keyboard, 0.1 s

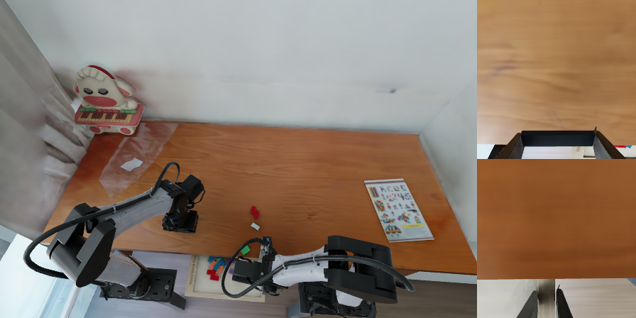R 94 933 167, 3 97 25, 100 -1 -7, 14. L -184 861 294, -2 100 -5, 100 2 -9, 59. Camera 906, 1 82 57, 100 -1 0

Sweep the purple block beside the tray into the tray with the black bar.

R> x14 L> x14
